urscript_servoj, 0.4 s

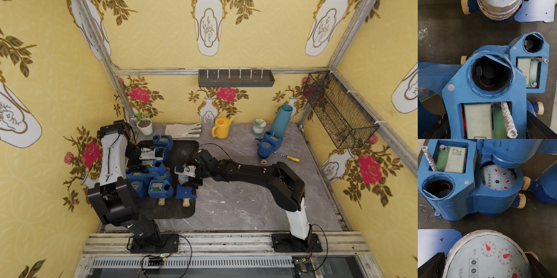R joints 56 118 85 -9 -19 -30, 266 187 120, 12 76 -64, 98 -1 18, 74. L joints 18 92 92 -88 16 107, 281 347 217, 11 -25 -96, -99 -3 -11, 68. Camera -138 65 883, 65 1 -76, 0 -100 -1
servoj([0.9807, 2.0597, 1.4868, -0.1617, -0.3270, -0.5170]) # right
rq_move(41) # right
servoj([0.3061, 1.6007, 1.6041, -1.5440, 0.2822, 1.8671]) # left
rq_move(58) # left

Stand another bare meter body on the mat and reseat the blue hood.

servoj([0.9823, 2.1091, 1.4147, -0.0458, -0.3214, -0.5209]) # right
rq_move(89) # right
rq_move(111) # left
